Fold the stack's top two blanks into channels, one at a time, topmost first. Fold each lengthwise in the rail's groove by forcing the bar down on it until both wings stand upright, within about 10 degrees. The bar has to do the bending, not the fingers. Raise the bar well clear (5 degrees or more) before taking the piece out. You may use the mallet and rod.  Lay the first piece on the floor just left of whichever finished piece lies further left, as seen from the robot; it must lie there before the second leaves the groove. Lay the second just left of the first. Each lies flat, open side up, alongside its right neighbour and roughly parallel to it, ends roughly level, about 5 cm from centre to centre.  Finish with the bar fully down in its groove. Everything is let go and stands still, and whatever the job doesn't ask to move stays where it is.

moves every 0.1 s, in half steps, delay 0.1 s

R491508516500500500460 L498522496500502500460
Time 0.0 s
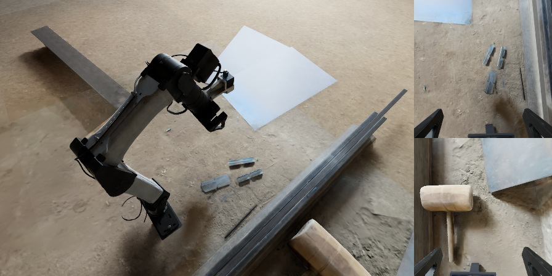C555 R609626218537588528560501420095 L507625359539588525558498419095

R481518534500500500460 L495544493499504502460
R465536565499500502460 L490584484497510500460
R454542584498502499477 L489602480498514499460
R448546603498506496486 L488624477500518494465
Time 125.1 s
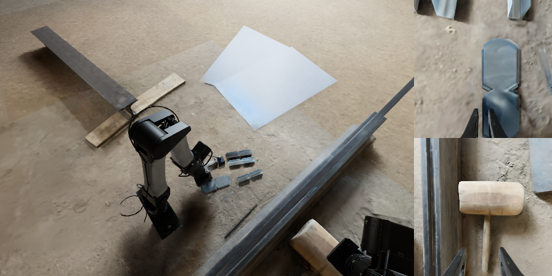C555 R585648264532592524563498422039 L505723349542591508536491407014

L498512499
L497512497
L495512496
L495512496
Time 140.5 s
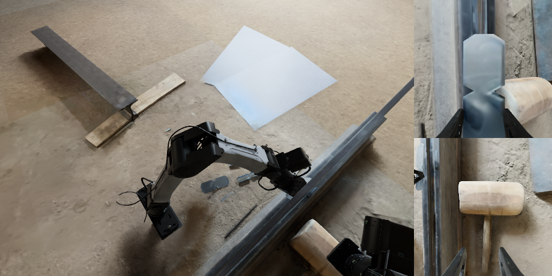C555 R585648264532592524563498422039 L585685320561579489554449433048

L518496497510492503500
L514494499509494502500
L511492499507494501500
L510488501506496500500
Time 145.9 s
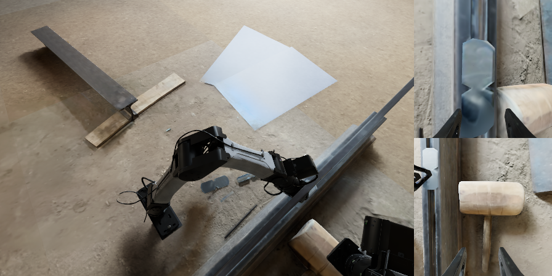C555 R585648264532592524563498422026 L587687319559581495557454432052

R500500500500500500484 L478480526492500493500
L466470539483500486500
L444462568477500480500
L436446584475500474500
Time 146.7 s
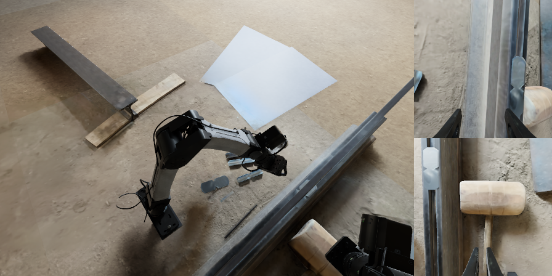C555 R583648267531592523563499422010 L570684345565576492558444440052

R424504582492504506500 L443478548504512493500
R417506584491506508500 L447482537504512495500
R414508582489508506500 L461480521501510496500
R414510579488508508500 L468480512501510496500
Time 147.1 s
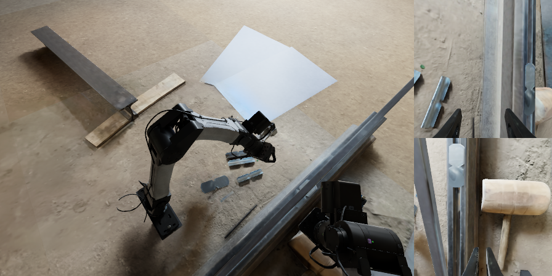C555 R569649285526594522565500424010 L563683355565575493556446438052

R424516564488508508500 L476482500500508494500
R433522550486508507500 L481480497500506494500
R456538520486508504500 L488480492500506494500
R472550502487506502500 L489480491497504495500
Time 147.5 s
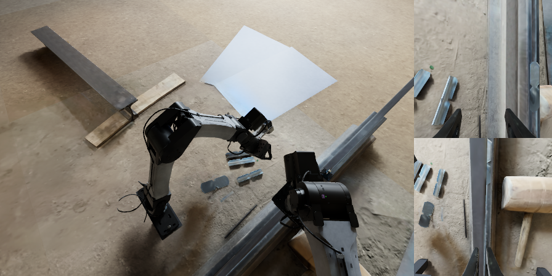C555 R558651298524595521564501423010 L561683357565576493555446436052

R486550485489506501500 L491480489497504495500
R495540490494504500500 L492480491497502495500
R496516499 L492480491498502493500
R494500500 L492478491498502493500
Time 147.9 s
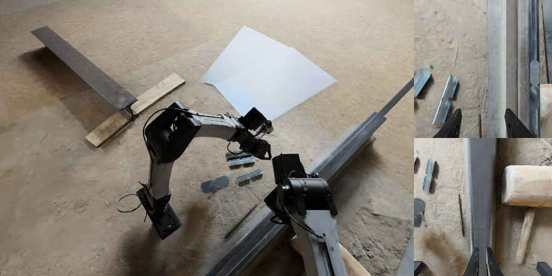C555 R557660296523596513562495422010 L560683357565576492555446436052

R494488500506500500500 L494482492
R494486498 L498488496
R495486496
R494486495
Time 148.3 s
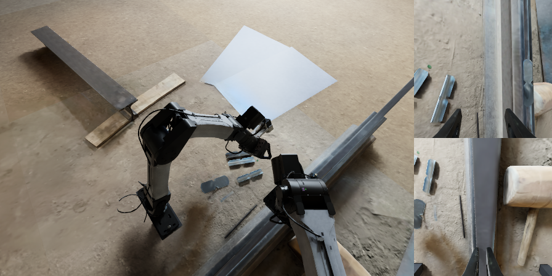C555 R557661297523596514562496422010 L559681356567574491553444436052

R495488493
R495488493
R495488493
R498492496
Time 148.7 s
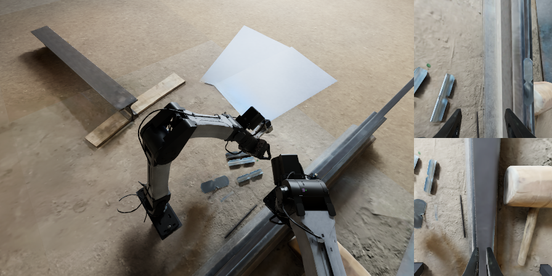C555 R557659296523596515562497422010 L559681356567574490553444436052

hold
R501504498
R501504498
R501504498
R501504498
R501504498
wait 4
R500506500
R498510499
R500514500
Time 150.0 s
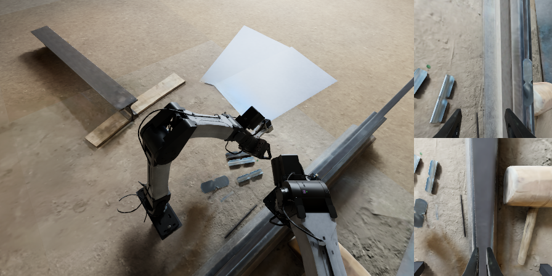C555 R557660295524596514562496422010 L560681356567573491552444436052

R500512503
R502506510
R502508510503500503500
R504516511
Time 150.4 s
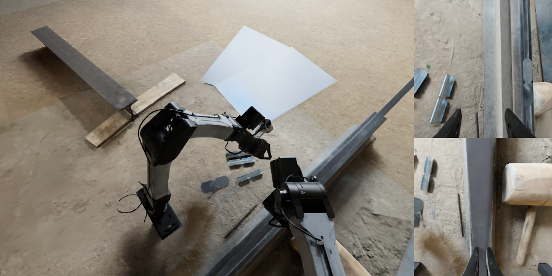C555 R557661295524596513562496422010 L560681356567573491552444436052

R505524512500500506500
R508542515498500509500
R507558516497500510500
R507586519491500516500
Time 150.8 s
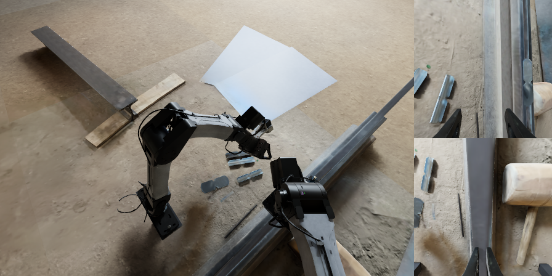C555 R557662295523596514562496422010 L560681356567573491552444436052

R510610522487500521500
R513638522483500525500
R513664522478500526500
R511686520477498527500
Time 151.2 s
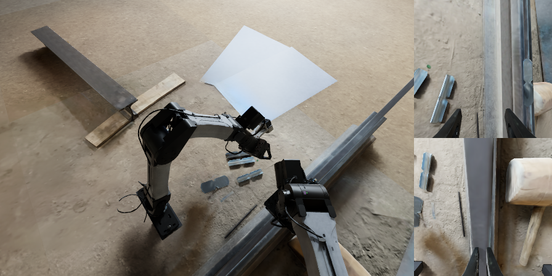C555 R558669296516598512562499421010 L560681356567574491552444436052

R508700515475498526500
R503708500480498523500
R498710487484498518500
R493690478488498514500
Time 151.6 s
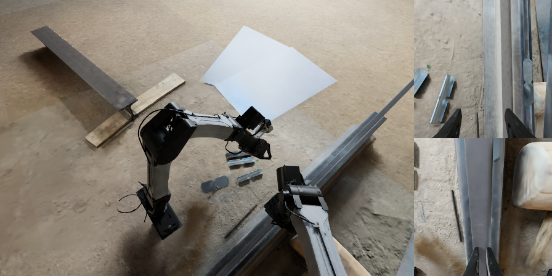C555 R560687297510599507562499421010 L560681356567574491553444436052

R492668472487498512500
R490646468484498513500
R489652467480498511500
R489662464475498513500
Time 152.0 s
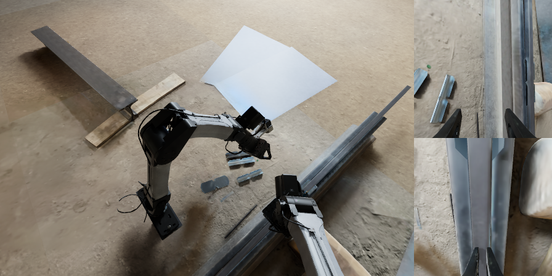C555 R560691297511599513562503422010 L560681356567574491553444436052

R490672460474498512500
R490674460474498512500
R488684456473498513500
R488686456471498512500
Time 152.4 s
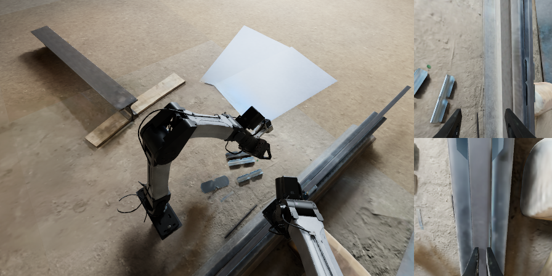C555 R560691297511598515562505422010 L560681356567574491553444436052

R489686454470498514500
R489684454470498514500
R489684454470498514500
R488678456470500514500
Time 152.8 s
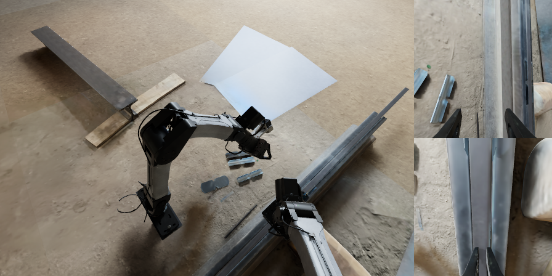C555 R560693297511598516562506422010 L560681356567574491553444436052

R488672456470500514500
R489672454470500514500
R488672456470500514500
R489672454470500514500
R489672454468500512500
R488662458470500514500
R489652461470500514500
R489642464468500512500
R490632468470500514500
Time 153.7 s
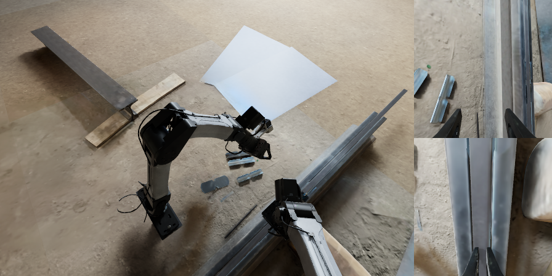C555 R560693297511598515562505422010 L560681356567574491553444436052

R490624468470500514500
R491616471470500514500
R491610471470500514500
R491602474473500513500
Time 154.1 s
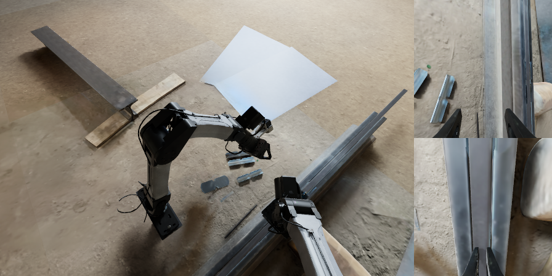C555 R560693297511599512562502422010 L560681356567574491553444436052

R491592477475500513500
R493582481477500512500
R492564485478500513500
R492544488478500513500
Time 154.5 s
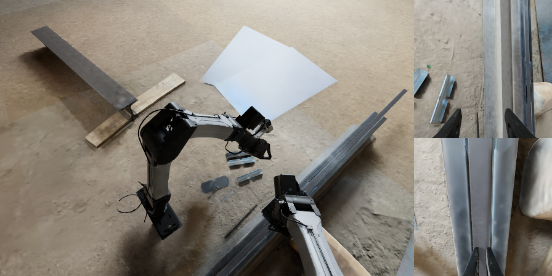C555 R560693297511599509562500422010 L560681356567574491553444436052

R493506496481500513500
R496468505484500513500
R501456508498500499500
R509452508512498484500
